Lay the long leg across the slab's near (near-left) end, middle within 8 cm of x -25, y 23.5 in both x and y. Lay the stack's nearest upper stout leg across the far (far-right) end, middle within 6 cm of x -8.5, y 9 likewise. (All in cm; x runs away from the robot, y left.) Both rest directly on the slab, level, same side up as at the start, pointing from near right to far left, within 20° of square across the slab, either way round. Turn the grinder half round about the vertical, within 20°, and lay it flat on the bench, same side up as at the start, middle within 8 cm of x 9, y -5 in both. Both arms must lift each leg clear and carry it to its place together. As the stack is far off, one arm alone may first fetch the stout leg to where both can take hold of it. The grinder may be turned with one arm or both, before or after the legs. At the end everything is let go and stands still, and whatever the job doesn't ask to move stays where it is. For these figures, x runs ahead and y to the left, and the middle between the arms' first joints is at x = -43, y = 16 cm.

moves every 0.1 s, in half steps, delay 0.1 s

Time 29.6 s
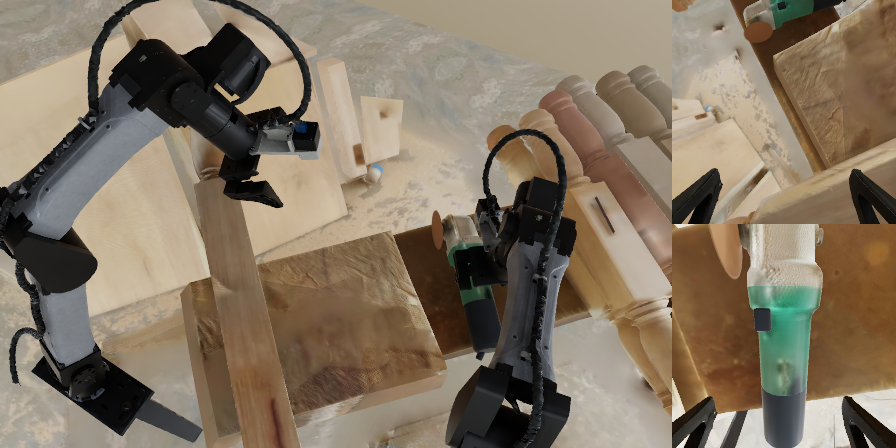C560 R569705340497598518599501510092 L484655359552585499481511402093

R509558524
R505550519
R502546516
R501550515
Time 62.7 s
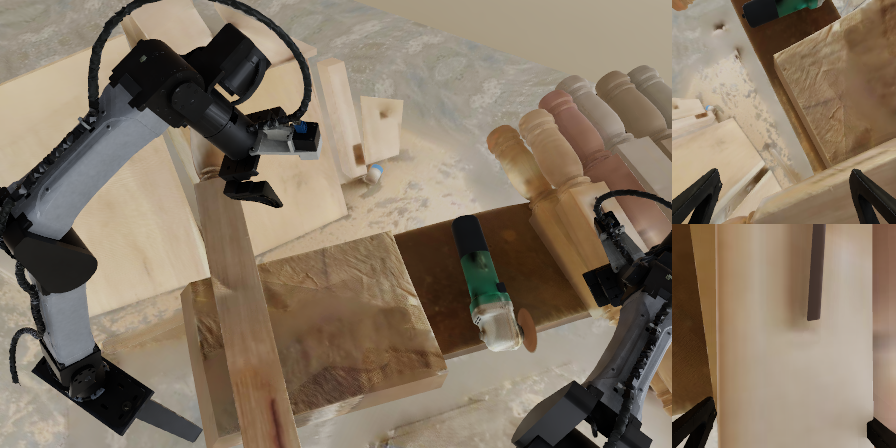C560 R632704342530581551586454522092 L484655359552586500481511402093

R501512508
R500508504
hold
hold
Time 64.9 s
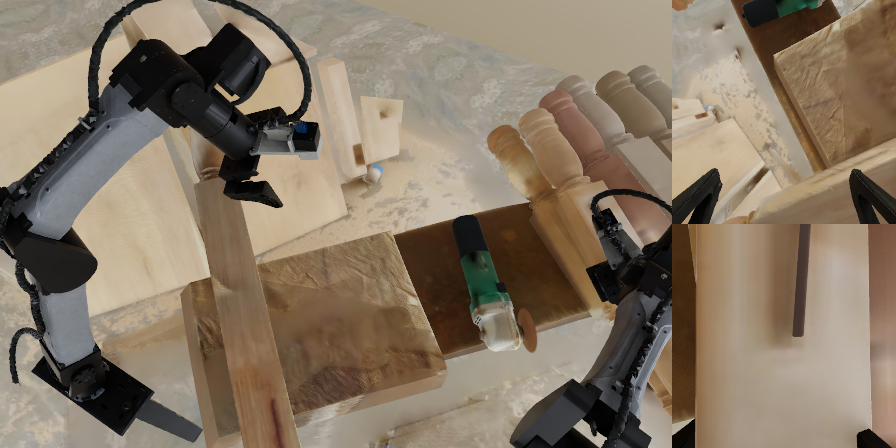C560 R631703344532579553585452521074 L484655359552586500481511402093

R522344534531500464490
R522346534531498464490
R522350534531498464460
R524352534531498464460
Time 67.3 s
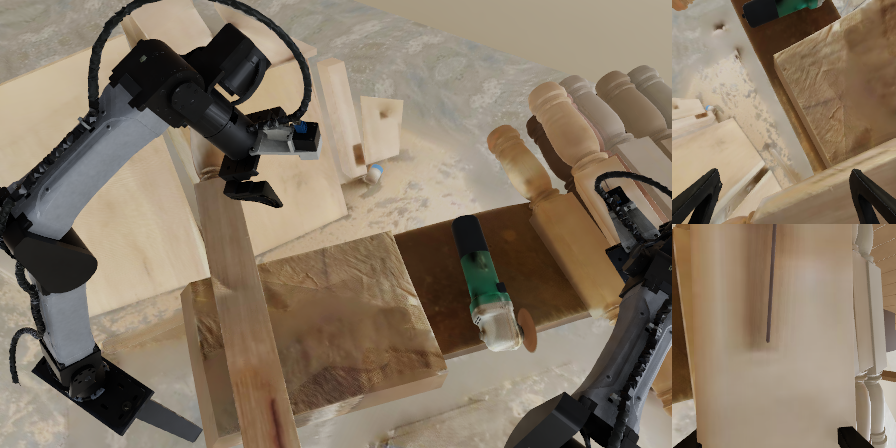C560 R631679344545568558575436517060 L484655359552586500481511402093

R485396517525498486490
R465418503518492497490
R447440490512486508490
R446462489510484513490
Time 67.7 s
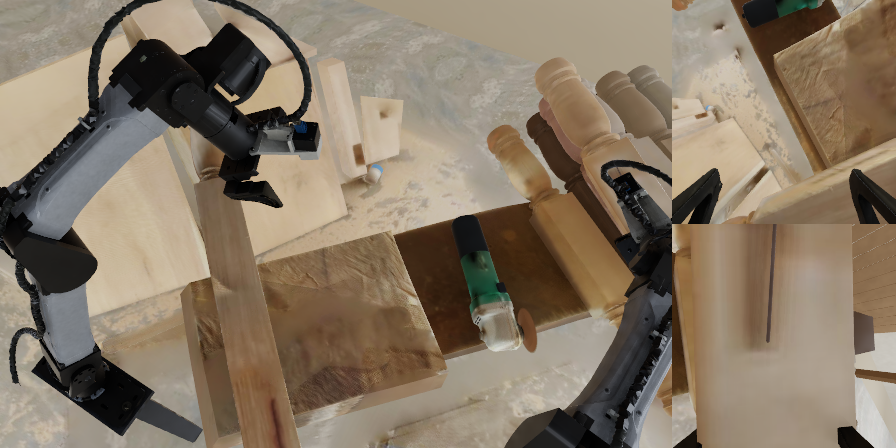C560 R627667342546565561573433516060 L484655359552586500481511402093

R433482483505480519490
R426498481502476523490
R430512486500476523490
R424524487499472524490
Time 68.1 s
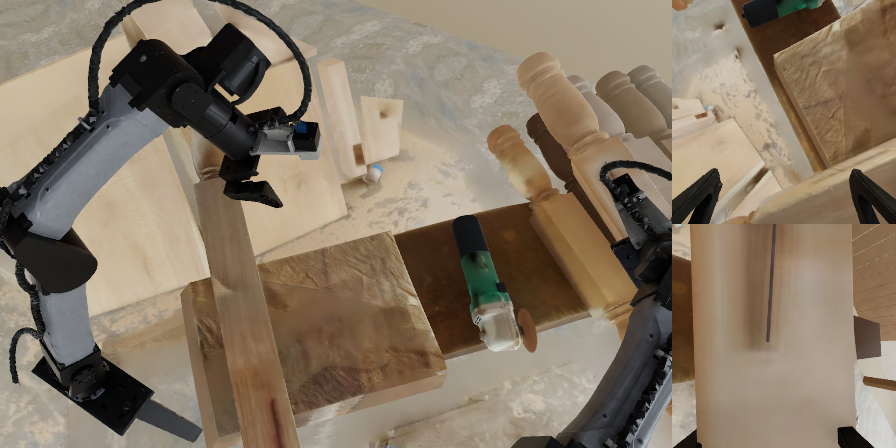C560 R617660335537569562576439522060 L484655359552586500481511402093

R418530487499468524490
R417532489499468524490
R408536490498464522490
R405540494498462522490
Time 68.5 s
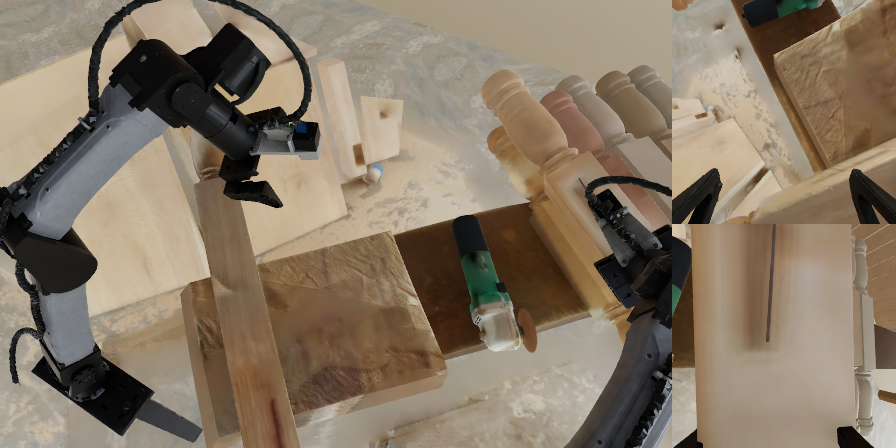C560 R607660328527574562577445532060 L484655359552586500481511402093

R398544497498460522490
R390550499497458525490
R385556502495456526490
R384560500494454528490
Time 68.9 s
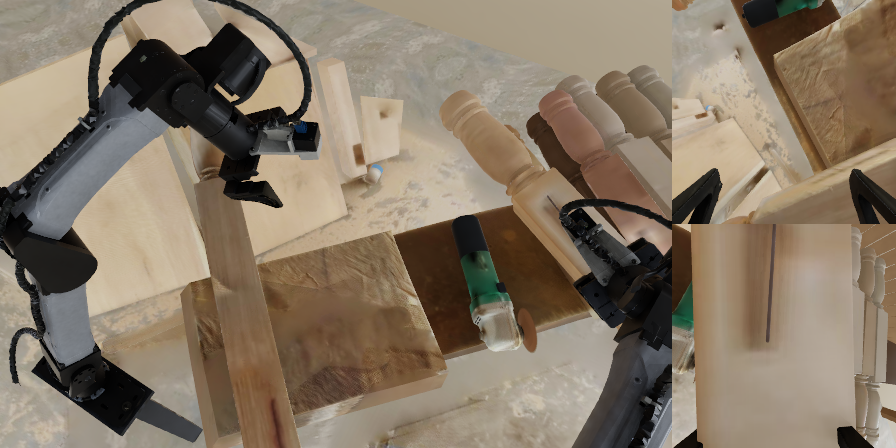C560 R595660323518576562573447543060 L484655359552586500481511402093

R383564496493454531490
R381568492491454531490
R382572490490456534490
R377576487488456535490
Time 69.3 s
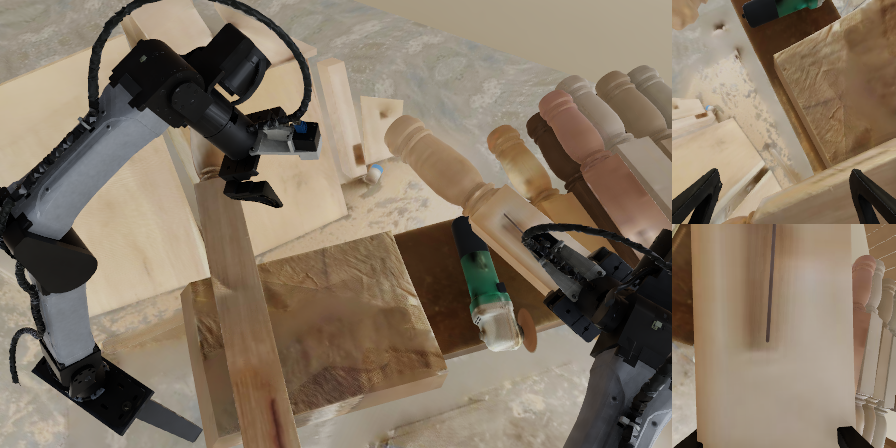C560 R582660319508578561565449556060 L484655359552586500481511402093

R375578486485456538490
R374580484484456541490
R383598481480462542490 L514508492505508502500
R393616477476466544490 L528518485510514505500
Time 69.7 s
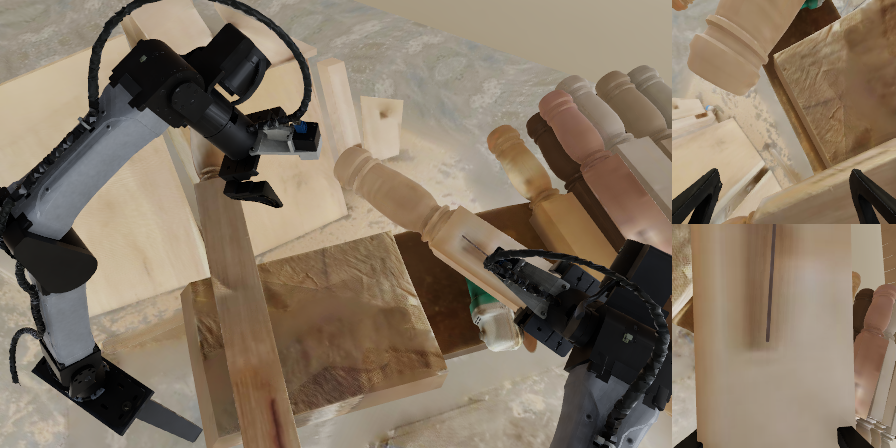C560 R570662315499581559556452567060 L484655359552586500481511402093

R417628479474476542490 L546530476516522507500
R439632485473484541490 L558542473521528509500
R453628490474490538490 L564552477524530512500
R462616495478492537490 L563556484524530512500
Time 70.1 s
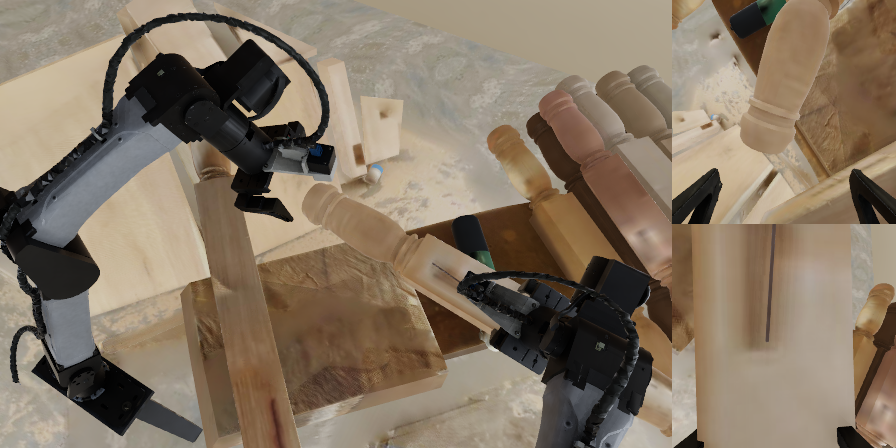C560 R564672311493585552554460574059 L492657352550587499467518407093

R463600499481494533490 L548548496520520512500
R463586499483494532490 L539542500519518510500
R461580498483492534490 L535534502516516509500
R460576496481492535490 L534528500516514507500
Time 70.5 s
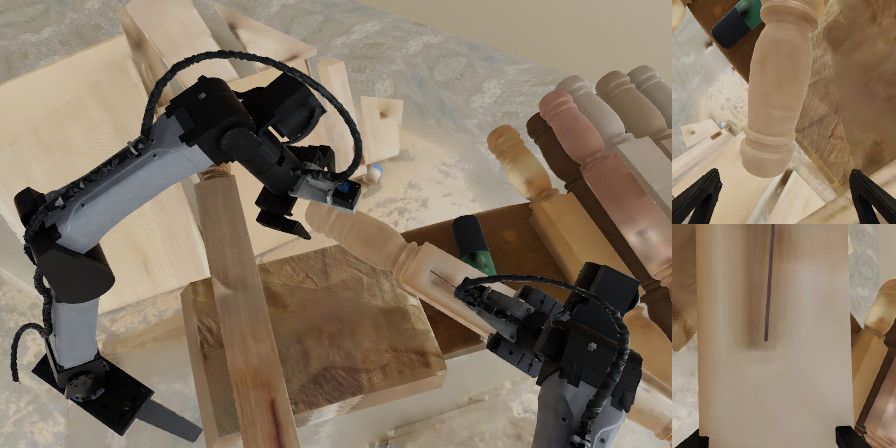C560 R565675311494585552553459574058 L498663349545589501456523413093

R457578495481492535490 L533526498515514505500
R457578493480492538490 L526520501512510504500
R457578493480492538490 L523514504511508502500
R457574493481492535490 L521516505510508503500
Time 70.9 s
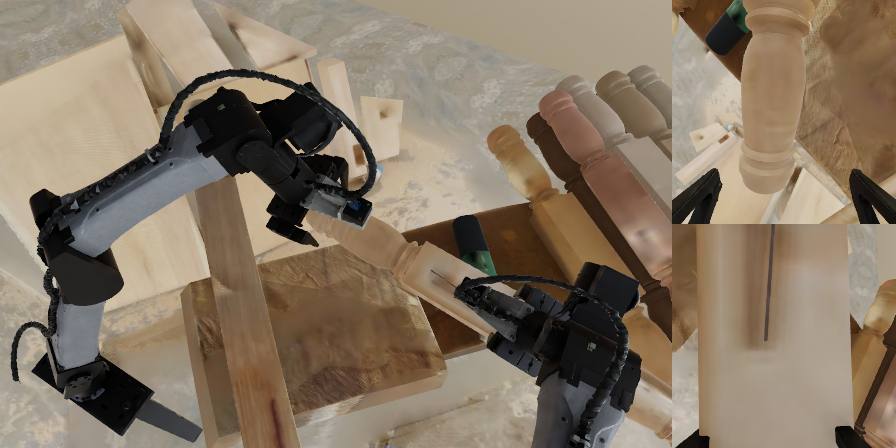C560 R564676311493586551553460574058 L501666348544590502450526417093

R461564498483494534490 L525518503510508503500
R464550501488494530490 L526518501510508503500
R468532501493494526490 L525516499510508503500
R472516500496494519490 L520512503507506502500
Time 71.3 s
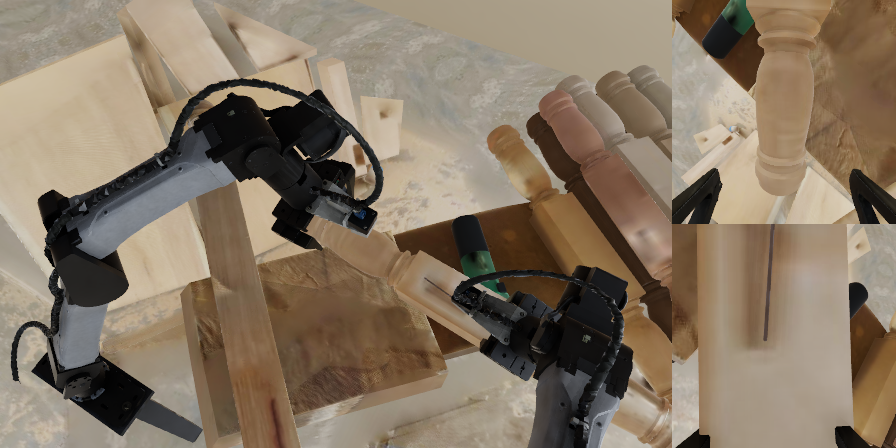C560 R562684311485588546556470577058 L503668346542591502447527420093

R480504497499494513490 L516508507507504502500
R483500496499496509490 L512508508
R488498496500496506490 L510508509
R490498497 L509508507
